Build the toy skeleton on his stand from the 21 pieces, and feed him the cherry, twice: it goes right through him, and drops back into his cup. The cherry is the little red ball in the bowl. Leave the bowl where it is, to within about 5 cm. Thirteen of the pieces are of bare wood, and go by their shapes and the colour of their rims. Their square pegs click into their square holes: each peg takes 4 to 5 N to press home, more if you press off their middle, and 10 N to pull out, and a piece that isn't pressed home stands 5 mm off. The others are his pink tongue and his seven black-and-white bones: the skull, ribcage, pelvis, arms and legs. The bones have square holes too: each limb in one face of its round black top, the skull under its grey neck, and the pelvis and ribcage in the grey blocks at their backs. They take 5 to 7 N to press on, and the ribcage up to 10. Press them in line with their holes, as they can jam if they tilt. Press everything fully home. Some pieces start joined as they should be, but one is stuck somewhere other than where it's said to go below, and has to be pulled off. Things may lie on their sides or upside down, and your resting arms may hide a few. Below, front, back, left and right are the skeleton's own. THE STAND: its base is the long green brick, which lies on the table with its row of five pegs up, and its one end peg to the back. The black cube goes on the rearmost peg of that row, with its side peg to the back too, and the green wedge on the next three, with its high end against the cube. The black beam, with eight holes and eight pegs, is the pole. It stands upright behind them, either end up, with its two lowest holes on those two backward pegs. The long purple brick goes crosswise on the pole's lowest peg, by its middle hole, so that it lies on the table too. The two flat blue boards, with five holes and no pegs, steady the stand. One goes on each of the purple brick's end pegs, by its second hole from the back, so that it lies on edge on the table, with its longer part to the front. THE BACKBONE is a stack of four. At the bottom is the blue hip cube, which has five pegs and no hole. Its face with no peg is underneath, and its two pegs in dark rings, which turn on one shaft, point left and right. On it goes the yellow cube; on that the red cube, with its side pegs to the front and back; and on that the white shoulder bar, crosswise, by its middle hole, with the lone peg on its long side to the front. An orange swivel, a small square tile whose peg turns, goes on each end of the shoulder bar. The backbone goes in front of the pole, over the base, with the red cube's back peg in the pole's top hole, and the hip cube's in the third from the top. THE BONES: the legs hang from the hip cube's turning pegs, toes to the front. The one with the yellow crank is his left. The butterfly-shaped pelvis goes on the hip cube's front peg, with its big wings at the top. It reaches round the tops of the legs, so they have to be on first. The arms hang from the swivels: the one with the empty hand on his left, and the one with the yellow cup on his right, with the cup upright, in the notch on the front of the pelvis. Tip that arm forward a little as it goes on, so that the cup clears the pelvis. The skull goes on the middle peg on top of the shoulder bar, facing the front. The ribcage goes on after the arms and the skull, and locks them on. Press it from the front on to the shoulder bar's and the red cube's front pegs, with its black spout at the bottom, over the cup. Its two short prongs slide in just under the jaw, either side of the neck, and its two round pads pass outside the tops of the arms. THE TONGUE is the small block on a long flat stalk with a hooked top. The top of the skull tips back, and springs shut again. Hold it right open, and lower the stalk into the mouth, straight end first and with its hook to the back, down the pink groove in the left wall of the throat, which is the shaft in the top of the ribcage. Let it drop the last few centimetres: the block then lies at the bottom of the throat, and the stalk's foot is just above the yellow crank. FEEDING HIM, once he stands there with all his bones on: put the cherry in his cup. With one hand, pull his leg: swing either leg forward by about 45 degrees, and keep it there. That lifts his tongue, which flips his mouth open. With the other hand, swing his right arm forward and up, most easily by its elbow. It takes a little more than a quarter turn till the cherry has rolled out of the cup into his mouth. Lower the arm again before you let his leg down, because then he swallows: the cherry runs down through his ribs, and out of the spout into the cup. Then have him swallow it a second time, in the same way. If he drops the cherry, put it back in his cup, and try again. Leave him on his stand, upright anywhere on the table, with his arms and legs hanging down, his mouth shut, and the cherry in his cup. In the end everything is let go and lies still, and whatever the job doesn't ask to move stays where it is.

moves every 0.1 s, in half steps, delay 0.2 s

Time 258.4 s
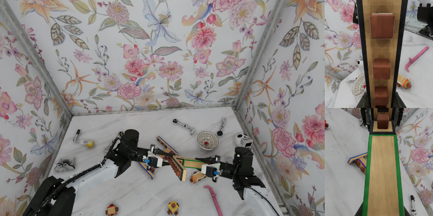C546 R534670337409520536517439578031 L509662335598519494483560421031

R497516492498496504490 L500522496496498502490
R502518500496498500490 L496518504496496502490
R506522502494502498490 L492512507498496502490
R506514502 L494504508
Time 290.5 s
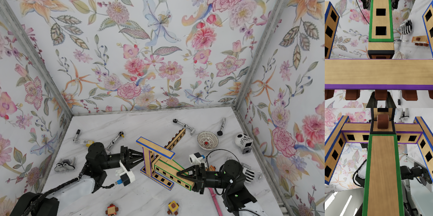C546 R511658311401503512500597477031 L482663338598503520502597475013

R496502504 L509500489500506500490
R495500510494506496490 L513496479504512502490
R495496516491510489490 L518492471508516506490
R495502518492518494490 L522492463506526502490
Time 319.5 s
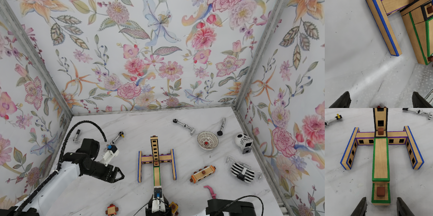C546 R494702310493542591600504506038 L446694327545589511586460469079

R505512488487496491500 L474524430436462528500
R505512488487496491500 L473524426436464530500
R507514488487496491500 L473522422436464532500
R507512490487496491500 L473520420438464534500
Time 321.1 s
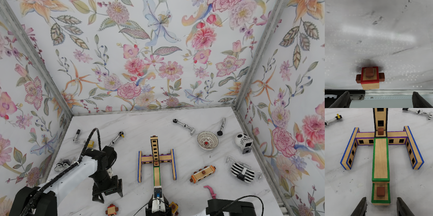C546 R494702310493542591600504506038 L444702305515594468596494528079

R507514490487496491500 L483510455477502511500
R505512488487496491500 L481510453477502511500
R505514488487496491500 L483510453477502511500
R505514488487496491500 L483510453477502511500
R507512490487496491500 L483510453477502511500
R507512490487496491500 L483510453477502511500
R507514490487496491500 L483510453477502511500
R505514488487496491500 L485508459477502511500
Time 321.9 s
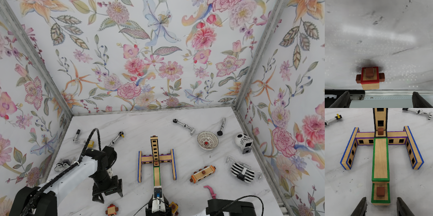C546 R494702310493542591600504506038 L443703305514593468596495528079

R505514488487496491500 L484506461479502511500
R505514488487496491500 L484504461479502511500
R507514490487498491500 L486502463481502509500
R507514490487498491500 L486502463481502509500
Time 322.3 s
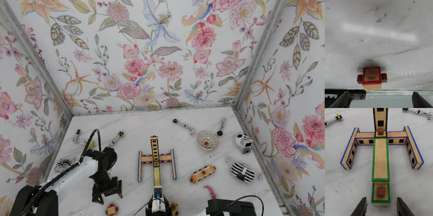C546 R494702310493542591600504506038 L443703304514593466596496528079

R505512490488498493500 L486502463481502509500
R503512490488496493500 L486502463481502509500
R503512490488496495500 L486502463481502509500
R502512492488498493500 L486502463481502509500
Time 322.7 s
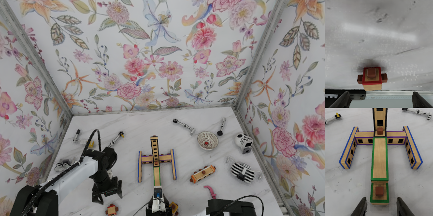C546 R494702310493542590600503506038 L443703304514593466596496528079

R502512492488498495500 L488502465484502507500
R503512490488498493500 L492502473488500505500
R503512490488496493500 L495500484492500503500
R503512490488498495500 L497500490
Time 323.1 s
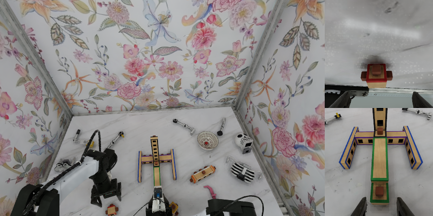C546 R494702310493542590600503506038 L442704301511591461596501528079

R502514492488498495500 L499500492
R502514492488498495500 L499500492
R503512490488498493500 L499500492
R503514490488496493500 L498500494
R503514490488498493500 L498500494
R502514492488498495500 L498500494
R504514492488498493500 L498498494
R503514490488498493500 L498498494
R503514490488496493500 L498498494
R503514490488498495500 L498500496
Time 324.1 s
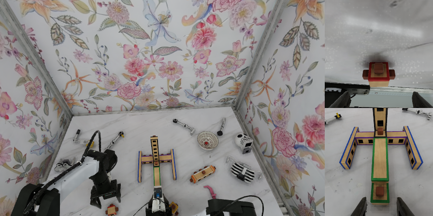C546 R494702310493542590600503506038 L441704300510591460596501528079

R502514492488498495500 L498500496
R504514492488498493500 L498500496
R504514492488498493500 L498500496
R505514490488496493500 L498500496
R503514490488496493500 L498500498
R505514490488498493500 L496502500494498502500
R505514490488498493500 L496504504494498500500
R505514490488498493500 L498502504
R502514492488498495500 L500498508
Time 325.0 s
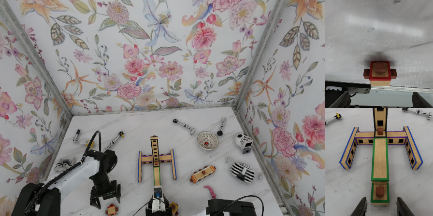C546 R494702310493542590600503506038 L441704299509590457596503528079

R502514492488498495500 L500494508
R502512492490498495500 L501494508
R500510492490498495500 L501494508
R502508494492498496500 L501494508
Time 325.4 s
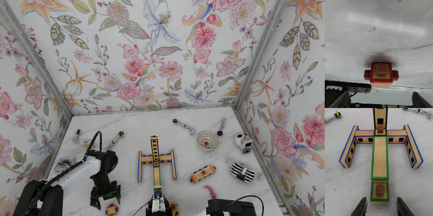C546 R494703310493543590600503506038 L441705299509589456596504528079

R500508494492498498500 L501494508
R500508494492498498500 L500494508
R500508494492498498500 L500494508
R502508494492498496500 L501496508
R502508494492498496500 L501496508
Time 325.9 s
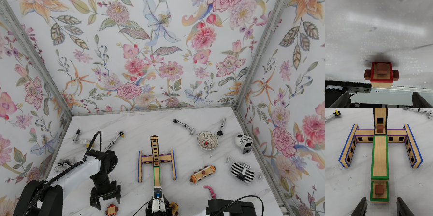C546 R494703310493544590600502506038 L441705299509589456596504528080

R502508494492498496500 L501496508
R502508494492498496500 L501496508
R502508494492498496500 L501496508
R500508494492498496500 L504512500
R500508494492498498500 L504526494500502498500
R500508494492498498500 L505532490
R500508494492498498500 L505538488
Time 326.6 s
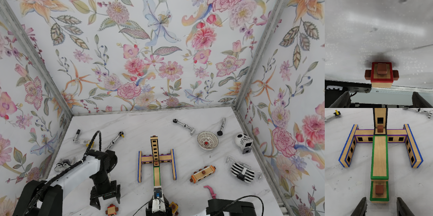C546 R494703310493544590600502506038 L441706299509589456596504528080

R502508494492498496500 L507536490
R502508494492498496500 L508534493
R502506496494498498500 L508532493
R500504496494498498500 L508528493
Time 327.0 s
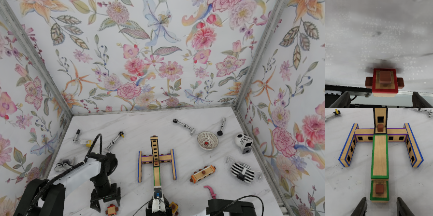C546 R494703310493545589600502506038 L440709297509589455596504528080

R500504496 L508528493
R502504496 L508526493
R502504496 L511526491
R502504496 L508520493
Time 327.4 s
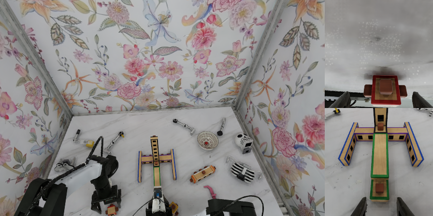C546 R494703310493545589600502506038 L441712296509589456596504527080

R502504496 L508516495
R502504496 L508512497
R502502496 L506512496
L506512494500498500460
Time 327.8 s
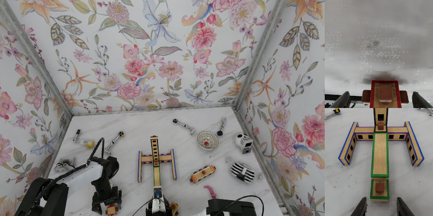C546 R494704309493546589600503507038 L441713296509590456596504527080

L506510494500498500460
L506510494500498500460
L504510492500498498460
L504510492500498498460
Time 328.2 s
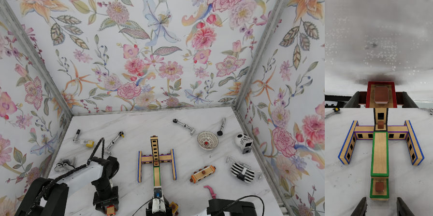C546 R494704309493547588600502507038 L441713296509590457596504527053

L504510492498498498460
L504510494
L504510494
L506510492
L506510492
L506510492
L504510492
L506510492
L506510492
L504510492
L504510494
L504510494
L506510492
L506510492
R516474525493504492500 L506480492
R535448548485506481500 L504450492
R554448563478508475500 L512444501508508499490
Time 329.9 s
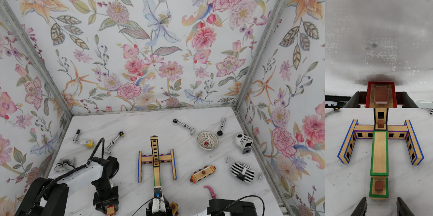C546 R494703309493548588600500507038 L441713296509590456596504527053

R566466564472506470500 L519446511520516497490
R563498546470500466500 L521462509520520497490
R566514538466496466500 L521478513522522497490
R566514536464494470500 L521488521526524498490
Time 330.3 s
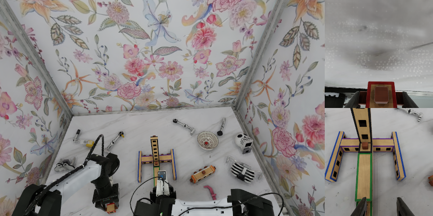C546 R505694322506558581600490500038 L444705297508592462598500521053

R562510534467494476500 L522492525528524498490
R564508532465492480500 L528494536534524494490
R564512528463490482500 L533496542536526494490
R564514528463490484500 L533496544537524492490
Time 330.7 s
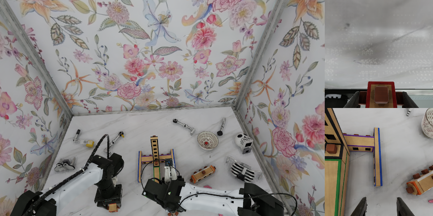C546 R515694328513568572598480501038 L446704298505595469599499511053

R567514524463488488500 L537496544539526492490
R567516520460484492500 L539494545539524490490
R569514518460484496500 L541494545541524491490
R571514514462480500500 L545492543541526491490
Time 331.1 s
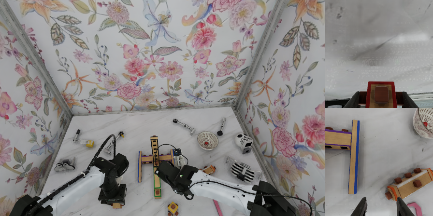C546 R528694334518578560597475504038 L450704302504598481600496498053

R570516508462478504500 L549492543543526489490
R556516503468476506500 L546494539539524490490
R542518497472476506500 L552490539541526489490
R531520492476476506500 L561484544547528485490
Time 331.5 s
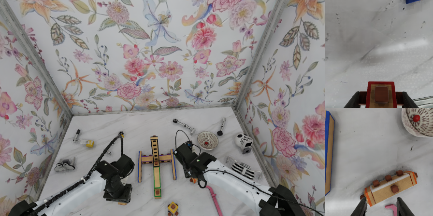C546 R542693339516587548597477511038 L456703305505600495599494484053

R515522489482482507500 L573478543551532481490
R503520488488486505500 L581472545553532479490
R493520488492490503500 L587466544556532477490
R495520488492494501500 L591462544558530476490
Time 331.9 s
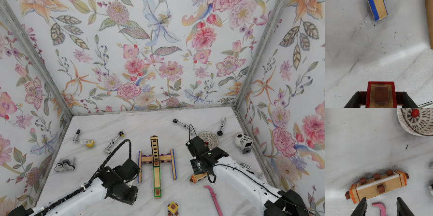C546 R546693340510590542596480519038 L464702308510599510594493468053

R497518490494496502500 L594456538558530472490
R499518490494498502500 L600448536558528470490
R497518490494498502500 L604440531558528466490
R497518490494498502500 L607434525558528464490
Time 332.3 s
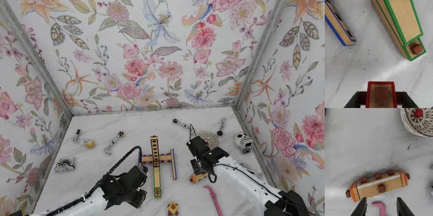C546 R546693339509591541596480521038 L476699309522593528586495449053

R497518492 L607428517559526460490
R497518492 L609422513557524455490
R497518492 L610416505557524453490
R497518492 L608412499555522449490
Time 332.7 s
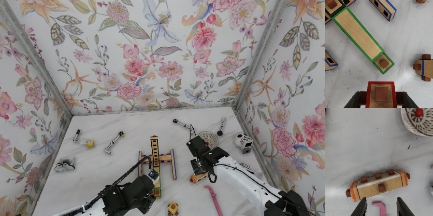C546 R546693339509591541596480521038 L489696307538583540576497435053

R499518492 L584420505545514457490
R499518492 L582420497543512453490
R499516492 L583418491543514449490
R498516494 L571426492537510452490
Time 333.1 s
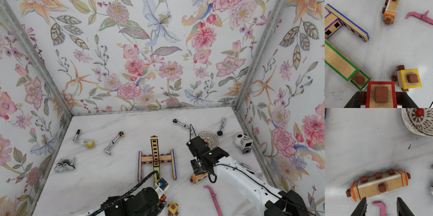C546 R546694339509591541596481521038 L498693304550573547568500427053

R498516494 L565436488535510452490
R498516494 L561442492533508452490
R498516494 L550450495529504458490
R498516494 L542458499522504461490
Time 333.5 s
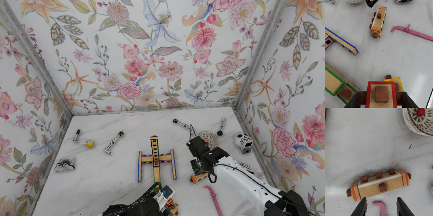C546 R546694339509591541596481522038 L504692300561562550563501422053

R498516494 L536456506518500463490
R498512496 L530458508516500467490
R498510498 L526462506514500471490
R498510498 L524468503512500475490
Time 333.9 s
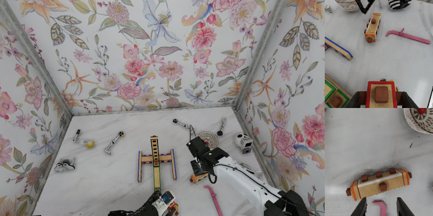C546 R546694338509591540596481522038 L507694300566555552561501421053

R498510498 L522472503511500477490
R498510498 L520478501509500479490
R498508500 L516482501509500481490
R498506502 L512486501509500483490
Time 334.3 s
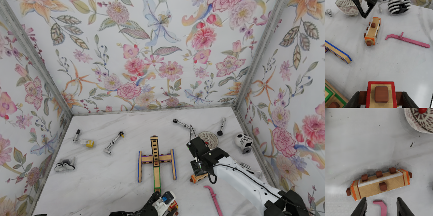C546 R546695338509592539596481522038 L508694300567552553561500421053

R498504502 L510486501507500484490
R498504502 L508484499507500486490
R498504502 L508484499507500488490
R498504502 L508484499507500488490
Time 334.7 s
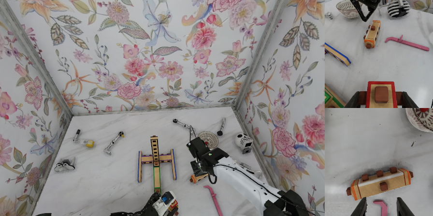C546 R546695338508592539596482522038 L509695300568550553562500421053

R500504502 L508484499507500488490
R500504502 L508484499507500488490
L506484498505500488490
L506486498505500488490
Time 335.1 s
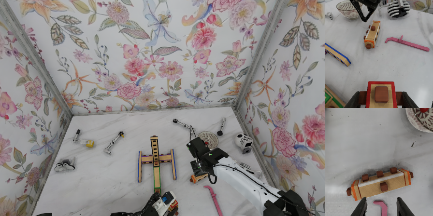C546 R546695338508591540596482522038 L509695300568550553562500421053

L506484498505500488490
L506484498505500488490
L506486498505502488490
L506484498505500488490
L506484496505502488490
R493510480488492505500 L506486496505502490490
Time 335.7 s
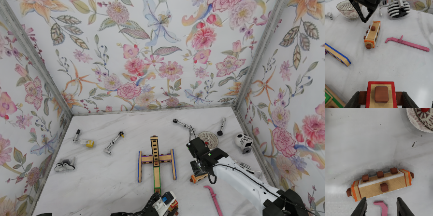C546 R546695338508592539596482522038 L509695300568549554562500421053

R487520457473484510500 L506486498505500490490
R480524437461478516500 L506486498505500490490
R481526425455476517500 L506484498505500490490
R479522417451476519500 L506484498505500488490
R478516410450476523500 L506484498505500488490
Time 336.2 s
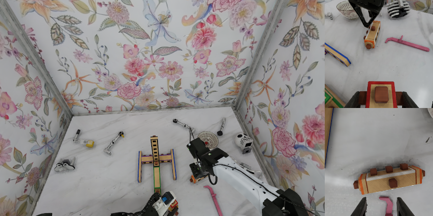C546 R543698333499596528594491532038 L509695300568549554562500421053

R476508406450476525500 L506486498505502490490
R474502406450478527500 L506484498505502488490
R472494404448478531500 L506484498505502488490
R474490406450482531500 L508486497505502490490
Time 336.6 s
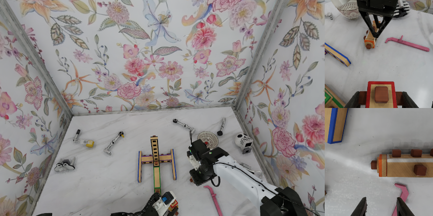C546 R539700321485599504589512544038 L509695300568549554562500421053

R481488425460486524500 L508484495505502488490
R480482431464490524500 L508484497505502488490
R482480437467492522500 L506484498505500490490
R484480439467492522500 L506484498505500488490
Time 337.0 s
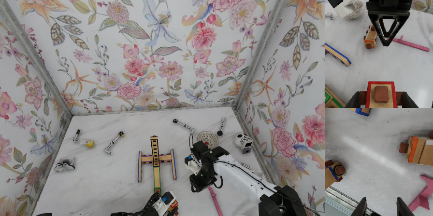C546 R536699314475596489584527547038 L509695300568549554562500421053

R486480443469494518500 L506486498505502488490
R487482449473494516500 L506484498505500488490
R489480455475496514500 L506486498505500490490
R491480459477498515500 L506484496505502490490
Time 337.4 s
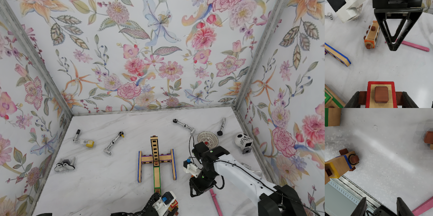C546 R534698308468592478580539546038 L509695300569549554562500421053

R492480461477498513500 L506484498505502490490
R492480461477498513500 L506484498505502490490
R492482463479498511500 L506484498505502490490
R494484470481500509500 L508486497505502490490
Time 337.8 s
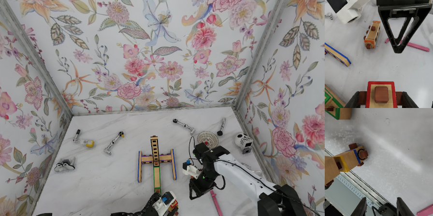C546 R532697306463589473577545545038 L509695300569549554562500421053

R498486474486500505500 L508486497505502490490
R499488476486500503500 L506486498505500490490
R499488478488500503500 L506484498505500490490
R499488478488502503500 L506486498505500490490
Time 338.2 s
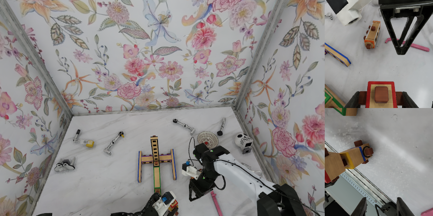C546 R532696305462588471576548545038 L509695300569549554562500421053

R499488478488502503500 L506486498505500490490
R499488478488502503500 L506486498505500490490
R501488478488502503500 L506484498505500490490
R501488478488502503500 L506486498505500490490
R501490482490500501500 L506486498505500490490
R501492484492500501500 L508486499505502490490
R501492486492500501500 L508486500504502492490
